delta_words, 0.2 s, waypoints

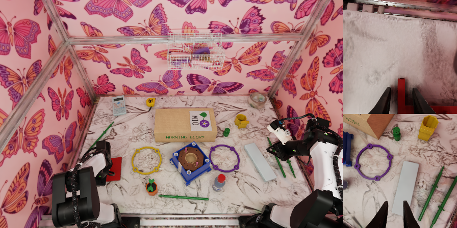R 412 707 388, -31 84 44, 88 7 47, 23. L -370 864 313, -50 86 -5, -11 -1 99, 31. Camera 880, -1 77 64, 100 1 0

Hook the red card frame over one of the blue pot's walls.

R up 5 away 1 tipaway 1 open 1 L right 1 down 2 tipaway 1 close 1
